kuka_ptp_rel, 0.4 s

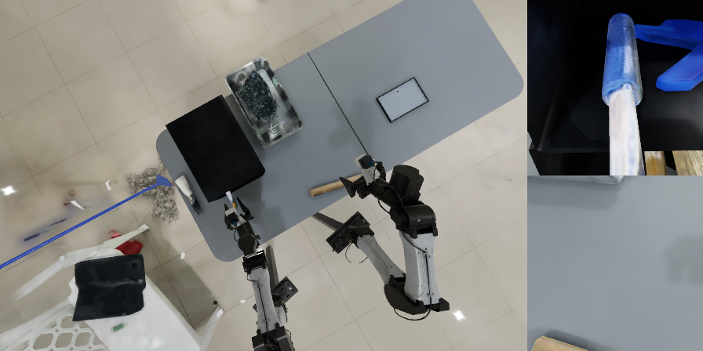R joints -34 64 68 -60 -18 -23, 258 -347 254, 62 -6 -78, -11 -99 -1, 94. L joints -22 99 47 35 -9 -4, 463 68 161, 93 -21 -30, -22 -98 1, 53. Camera 439 -65 960, 3 -4 -100, -66 -75 1

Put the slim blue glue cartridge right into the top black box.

R: GRIP(94.6)
L: PTP_REL {A1 0.19, A2 5.10, A3 -6.46, A4 15.02, A5 0.07, A6 1.65}
L: GRIP(38.6)
